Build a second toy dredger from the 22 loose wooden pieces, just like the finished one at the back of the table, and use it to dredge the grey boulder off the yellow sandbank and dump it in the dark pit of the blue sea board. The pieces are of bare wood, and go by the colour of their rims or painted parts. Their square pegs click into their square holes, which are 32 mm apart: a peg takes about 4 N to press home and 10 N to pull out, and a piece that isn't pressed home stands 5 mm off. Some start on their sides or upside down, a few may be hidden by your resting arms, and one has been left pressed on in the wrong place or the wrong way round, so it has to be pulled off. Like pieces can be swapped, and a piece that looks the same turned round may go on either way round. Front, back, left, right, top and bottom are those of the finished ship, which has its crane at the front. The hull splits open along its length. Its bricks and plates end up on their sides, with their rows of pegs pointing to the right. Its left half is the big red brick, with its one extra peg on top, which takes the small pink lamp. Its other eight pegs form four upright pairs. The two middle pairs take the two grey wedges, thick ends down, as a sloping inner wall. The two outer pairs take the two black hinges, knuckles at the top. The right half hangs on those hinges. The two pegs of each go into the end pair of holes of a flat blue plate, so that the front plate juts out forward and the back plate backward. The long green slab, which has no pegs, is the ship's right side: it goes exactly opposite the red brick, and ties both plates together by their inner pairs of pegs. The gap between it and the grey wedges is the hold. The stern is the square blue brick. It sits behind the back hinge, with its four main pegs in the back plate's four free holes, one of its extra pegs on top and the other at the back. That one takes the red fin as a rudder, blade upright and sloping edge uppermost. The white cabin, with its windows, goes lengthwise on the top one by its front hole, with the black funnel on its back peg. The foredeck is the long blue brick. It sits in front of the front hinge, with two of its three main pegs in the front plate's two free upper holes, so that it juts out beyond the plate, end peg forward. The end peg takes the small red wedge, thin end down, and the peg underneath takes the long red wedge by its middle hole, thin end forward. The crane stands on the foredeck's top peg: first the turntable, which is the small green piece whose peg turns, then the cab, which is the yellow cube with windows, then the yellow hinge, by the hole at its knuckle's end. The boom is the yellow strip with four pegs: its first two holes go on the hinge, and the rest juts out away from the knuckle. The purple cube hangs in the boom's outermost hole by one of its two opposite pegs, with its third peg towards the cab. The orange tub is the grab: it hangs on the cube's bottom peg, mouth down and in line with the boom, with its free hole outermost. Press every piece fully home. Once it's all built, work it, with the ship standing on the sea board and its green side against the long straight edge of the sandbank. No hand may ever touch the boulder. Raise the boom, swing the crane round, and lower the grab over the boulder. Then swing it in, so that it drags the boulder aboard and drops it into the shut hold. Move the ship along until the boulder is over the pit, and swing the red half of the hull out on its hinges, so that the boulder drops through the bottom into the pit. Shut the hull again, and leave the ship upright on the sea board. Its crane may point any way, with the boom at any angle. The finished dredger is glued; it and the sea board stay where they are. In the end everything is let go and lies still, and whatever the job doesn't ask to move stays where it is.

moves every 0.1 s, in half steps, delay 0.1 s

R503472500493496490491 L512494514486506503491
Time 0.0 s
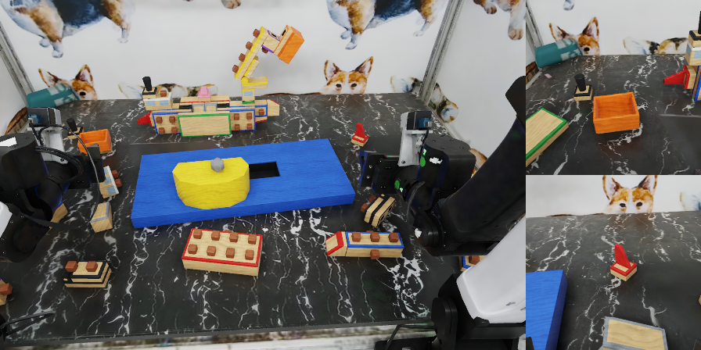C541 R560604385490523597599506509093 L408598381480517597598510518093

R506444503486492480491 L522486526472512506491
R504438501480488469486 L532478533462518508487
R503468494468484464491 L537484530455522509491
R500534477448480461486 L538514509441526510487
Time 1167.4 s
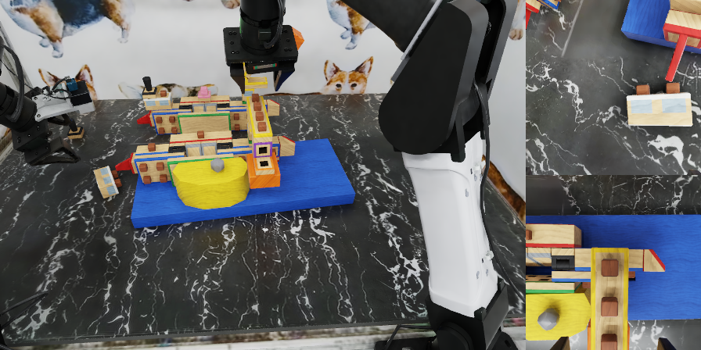C541 R498568383495594535599500514051 L408601383531586540544524413087

L511538477471496469500
L517530483478498474500
L520520488485498478500
L518520490490498479500
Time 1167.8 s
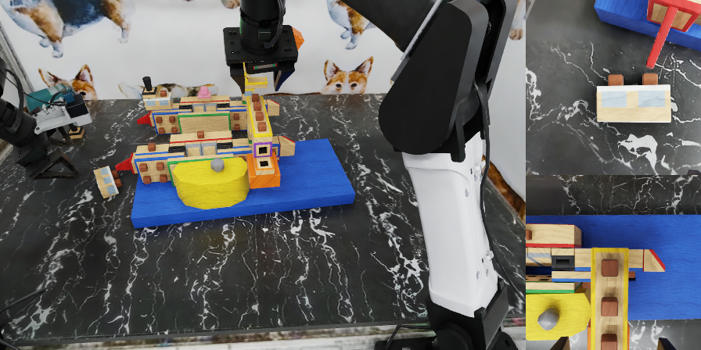C541 R498568383495594535599500514051 L408607381538587532547511413087

L517520491490498482500
L515520490490498482500
L515522490488498483500
L514522488490498485500
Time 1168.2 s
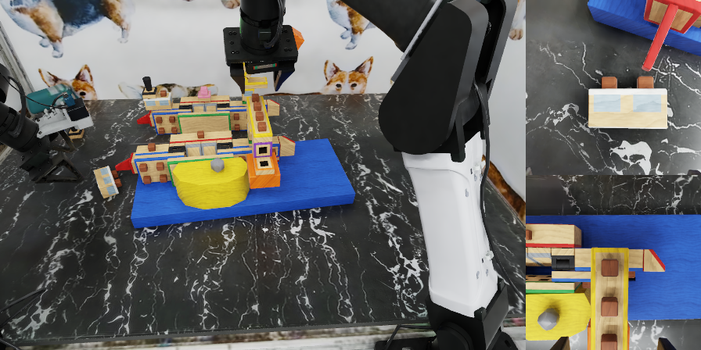C541 R498568383495594535599500514051 L408610381541586529549506413087

L514522488490498485500
L514520488490498485500
L514516488491498486500
L514510488494500489500
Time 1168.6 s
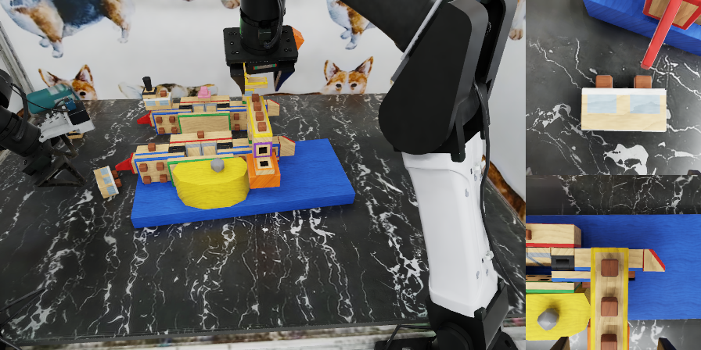C541 R498569383495594535599500514051 L408612380543586527550503413087

L514506491497500489500
L514504491497500489500
L513504493496500490500
L511504491496500490500
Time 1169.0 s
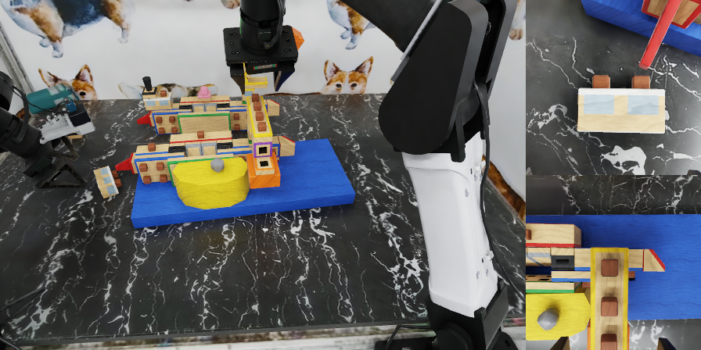C541 R498569383495594535599500514051 L409612380544586527550502413087

L511504491496500490500
L511504491496500490500
L511504491496500490500
L513504493496500490500
L511504491497500492500
L510502490496500493500
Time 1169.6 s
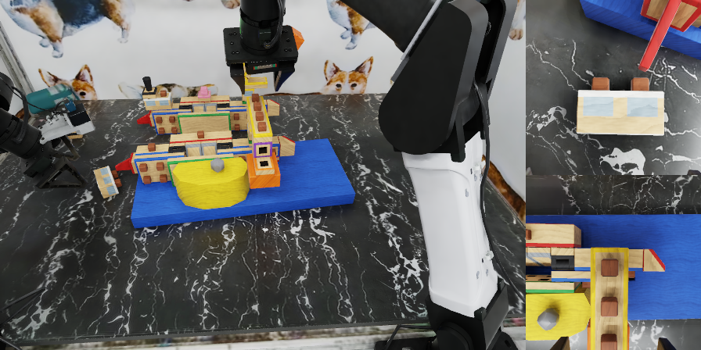C541 R498569383495594535599499514051 L409612380545585527550501413087

L508502491496500496500
L506500494
L506500494
L506500494
L506500494
L506500494
L506500494
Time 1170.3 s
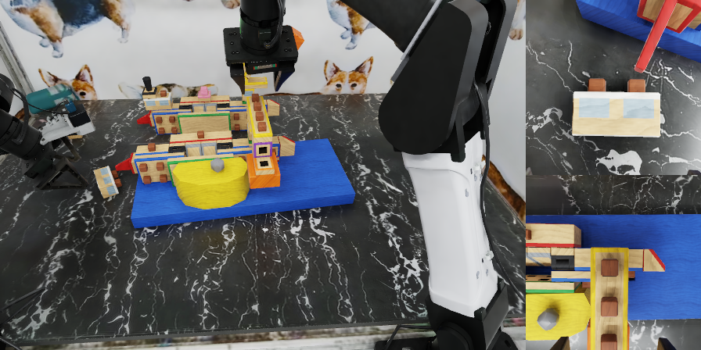C541 R498569383495594535599499514051 L410612380546585526550500413087

L504500496
L504500499
hold
hold
